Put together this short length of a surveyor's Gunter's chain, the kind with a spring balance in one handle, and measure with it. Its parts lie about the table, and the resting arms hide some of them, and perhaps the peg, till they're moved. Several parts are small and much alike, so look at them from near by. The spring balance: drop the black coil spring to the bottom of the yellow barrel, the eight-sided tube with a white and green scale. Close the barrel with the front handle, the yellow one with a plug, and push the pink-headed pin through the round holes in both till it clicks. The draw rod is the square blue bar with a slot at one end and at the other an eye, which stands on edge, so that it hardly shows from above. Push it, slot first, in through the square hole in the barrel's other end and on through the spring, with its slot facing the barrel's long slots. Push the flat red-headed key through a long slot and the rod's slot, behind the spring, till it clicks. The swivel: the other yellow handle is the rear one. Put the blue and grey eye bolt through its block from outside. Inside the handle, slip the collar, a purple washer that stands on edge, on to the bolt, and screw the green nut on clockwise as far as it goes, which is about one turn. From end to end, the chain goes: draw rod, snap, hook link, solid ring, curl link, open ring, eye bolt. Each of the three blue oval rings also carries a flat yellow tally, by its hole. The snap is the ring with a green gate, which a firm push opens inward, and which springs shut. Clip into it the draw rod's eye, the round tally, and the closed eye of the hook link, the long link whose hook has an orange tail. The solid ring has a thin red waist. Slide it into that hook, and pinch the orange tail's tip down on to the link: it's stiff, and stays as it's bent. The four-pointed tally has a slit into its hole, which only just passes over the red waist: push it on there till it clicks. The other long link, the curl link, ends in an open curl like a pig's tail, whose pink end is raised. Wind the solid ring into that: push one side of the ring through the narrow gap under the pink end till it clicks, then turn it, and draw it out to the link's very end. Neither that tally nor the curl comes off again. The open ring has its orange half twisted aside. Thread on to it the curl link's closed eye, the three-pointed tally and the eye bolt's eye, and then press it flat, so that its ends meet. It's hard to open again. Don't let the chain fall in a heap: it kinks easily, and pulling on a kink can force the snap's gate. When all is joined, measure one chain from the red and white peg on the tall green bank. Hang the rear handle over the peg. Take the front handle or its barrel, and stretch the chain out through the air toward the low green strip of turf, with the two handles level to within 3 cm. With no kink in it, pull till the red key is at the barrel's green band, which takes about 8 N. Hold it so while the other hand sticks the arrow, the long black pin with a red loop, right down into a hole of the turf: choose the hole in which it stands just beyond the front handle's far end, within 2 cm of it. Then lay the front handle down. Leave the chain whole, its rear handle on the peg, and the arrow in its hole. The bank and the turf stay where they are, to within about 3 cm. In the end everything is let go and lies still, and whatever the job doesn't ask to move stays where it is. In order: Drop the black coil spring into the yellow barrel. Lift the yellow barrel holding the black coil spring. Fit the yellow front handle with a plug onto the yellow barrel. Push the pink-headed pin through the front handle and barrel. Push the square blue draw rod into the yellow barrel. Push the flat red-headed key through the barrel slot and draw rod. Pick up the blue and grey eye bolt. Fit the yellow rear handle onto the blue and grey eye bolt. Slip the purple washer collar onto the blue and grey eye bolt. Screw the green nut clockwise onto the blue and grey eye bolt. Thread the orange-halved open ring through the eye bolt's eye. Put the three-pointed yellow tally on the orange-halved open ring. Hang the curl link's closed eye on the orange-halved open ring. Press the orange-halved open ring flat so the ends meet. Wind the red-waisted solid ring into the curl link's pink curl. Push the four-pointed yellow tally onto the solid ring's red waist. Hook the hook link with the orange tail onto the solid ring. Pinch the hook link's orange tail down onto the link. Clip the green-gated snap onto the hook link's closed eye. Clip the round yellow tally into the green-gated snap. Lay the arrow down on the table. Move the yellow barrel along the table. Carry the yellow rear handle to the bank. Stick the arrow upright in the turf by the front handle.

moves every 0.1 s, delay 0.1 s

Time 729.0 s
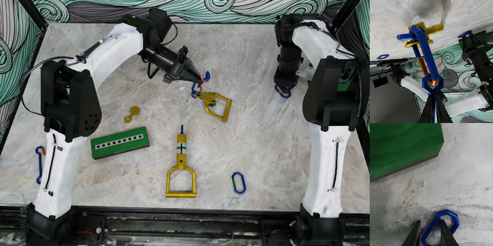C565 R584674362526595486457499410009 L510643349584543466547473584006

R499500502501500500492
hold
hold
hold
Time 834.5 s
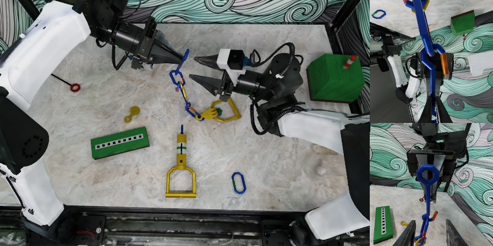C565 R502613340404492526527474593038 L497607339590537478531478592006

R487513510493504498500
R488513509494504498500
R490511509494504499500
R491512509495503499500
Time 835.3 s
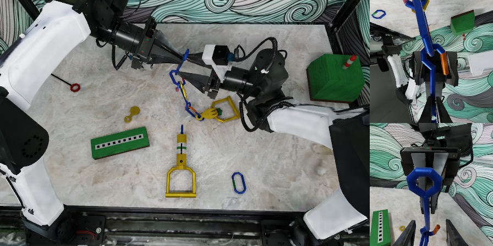C565 R496614342404493526527476593038 L497607339590537478531478592006

R498512506495503499500
R499512506496503499500
R499512505496503499500
R499511505496503499500
R499511505496503499500
R499511505496503499500
R499511504496503499500
R499511504496502499500
R499511504496502499500
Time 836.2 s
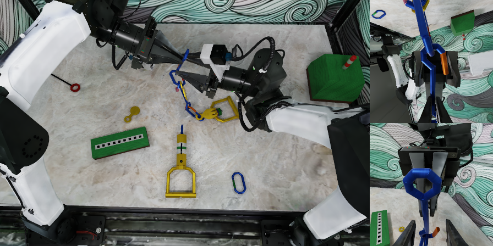C565 R495614343404493527528477593038 L497607339590537478531478592006

R499511504496502499500
R499511504496502499500
R499511504496502499500
R499511504496502499500
R499510504496502499500
R499507502497502499500
R499504501
R500503500
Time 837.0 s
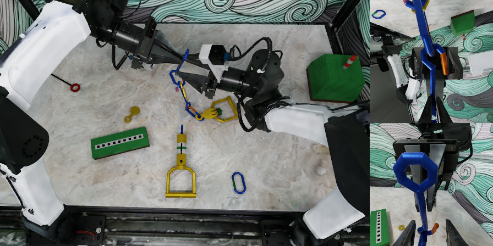C565 R495616343404495529529479593038 L497607339590537478531478592006

R500502500
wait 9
R499500499
R498499498
R497498498501500501500
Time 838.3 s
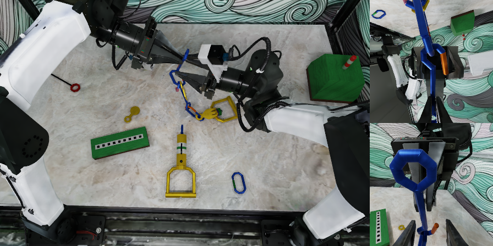C565 R495617344405495530530479593038 L497607339590537478531478592006

R497496498
R499495499
R500496500
R501496500
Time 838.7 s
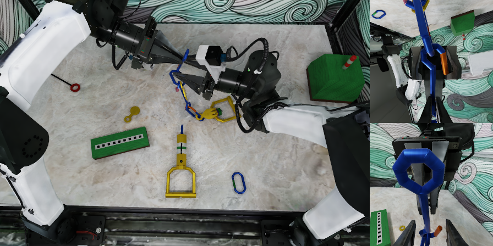C565 R494617343405495530530479593038 L497607339590537478531478592006

R501496500
R500496500
R500496500
R500496500
R501496500
R501496500
R500496500
R500496499
R500496499
R500496499
R501496500
R501496500
R501496500
R501497500
R501497500
R502495500
R504494501501501500500
R504494501
R504495501
R504494501
R504494501
R504494501
R504494501
R504494501
R503494500
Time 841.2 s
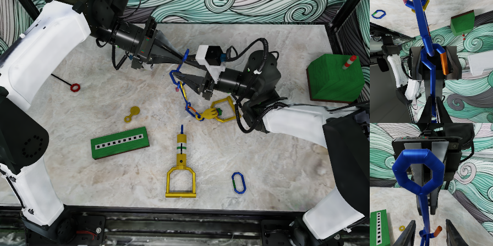C565 R494617343405496530530480593038 L497607339590537478531478592006

R502494499
R502494499
R501497500
hold
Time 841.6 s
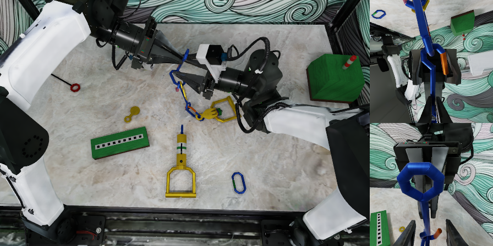C565 R494615343405495530530479593038 L497607339590537478531478592006

hold
hold
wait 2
R501501501500500500462
R501501501500500500462
